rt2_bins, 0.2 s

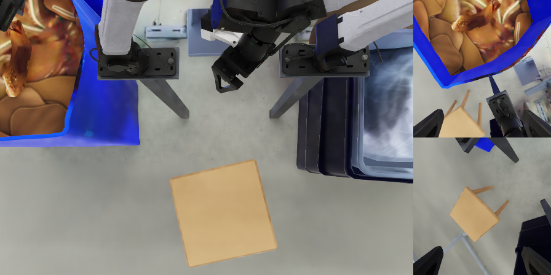R -57 -10 87, -29 37 -88, 70 -55 -46, 92. L -13 416 227, 13 28 -95, 90 -43 0, 92. Camera -248 -2 711, 8 8 -99, 1 -100 -8

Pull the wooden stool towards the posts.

0 118 132 117 131 133 135 0 119 127 123 127 129 136 110
